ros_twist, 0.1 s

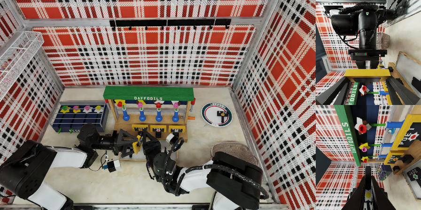R 266 -17 203, 93 37 -1, -1 -1 -100, 13. L 222 23 202, -9 -100 0, -1 0 -100, 77. Camera -130 -72 877, 64 1 -77, 0 -100 -1

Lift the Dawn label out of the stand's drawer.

right_twist: {linear: {x: 0.000, y: 0.000, z: 0.000}, angular: {x: 0.00, y: 0.00, z: 0.00}}
right_gripper: {position: 0.000}
left_twist: {linear: {x: 0.016, y: -0.009, z: -0.001}, angular: {x: 0.00, y: 0.00, z: 0.00}}
left_gripper: {position: 0.036}
